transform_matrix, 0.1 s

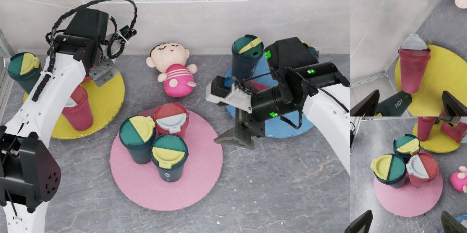R 359 -83 233, 6 74 -67, 100 -9 -1, 93. L 583 234 179, 61 21 -77, -57 -56 -61, 93. Camera -4 -6 866, 51 3 -86, 1 -100 -2
right matrix: 0.065 0.996 0.057 0.359 0.668 -0.086 0.739 -0.083 0.741 -0.010 -0.672 0.233; gripper: 0.093
left matrix: 0.557 -0.567 0.607 0.583 -0.802 -0.558 0.214 0.234 0.218 -0.606 -0.765 0.179; gripper: 0.093

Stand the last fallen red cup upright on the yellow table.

right matrix: 0.066 0.996 0.055 0.358 0.669 -0.086 0.739 -0.083 0.741 -0.012 -0.672 0.233
left matrix: 0.543 -0.576 0.611 0.592 -0.831 -0.471 0.295 0.239 0.118 -0.668 -0.735 0.162
